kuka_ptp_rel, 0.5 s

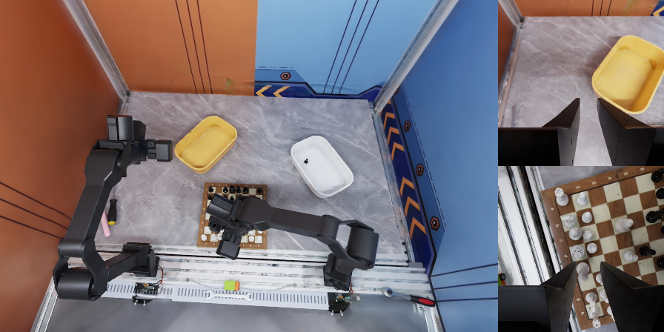R joints 71 97 70 -48 -1 -4, 113 34 89, 6 25 -97, 97 -25 -1, 24. L joints 0 68 67 -47 0 0, 327 304 235, 67 0 -75, 0 -100 0, 17. Camera -105 -19 940, 47 1 -88, 5 -100 1

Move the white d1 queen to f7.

R: PTP_REL {A1 1.06, A2 0.26, A3 -0.40, A4 0.70, A5 0.29, A6 0.91}
R: GRIP(24.8)
L: GRIP(17.4)
